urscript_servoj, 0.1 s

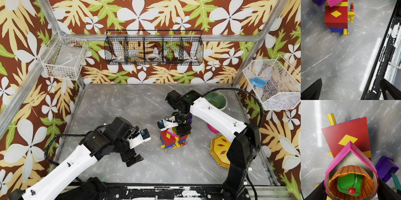R joints 37 107 99 -81 0 -62, 278 -86 155, 1 1 -100, 99 16 1, 71. L joints -39 57 56 -59 16 24, 155 117 196, 19 -52 -83, -93 -37 2, 92. Camera -117 59 888, 63 0 -78, 0 -100 0
servoj([0.6470, 1.8655, 1.7274, -1.4085, 0.0078, -1.0863]) # right
rq_move(59) # right
servoj([-0.6847, 0.9937, 0.9850, -1.0354, 0.2867, 0.4157]) # left
rq_move(1) # left

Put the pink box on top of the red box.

servoj([0.6509, 1.9271, 1.7886, -1.4320, 0.0116, -1.2903]) # right
rq_move(77) # right
servoj([-0.6847, 0.9937, 0.9850, -1.0373, 0.2870, 0.4157]) # left
rq_move(0) # left
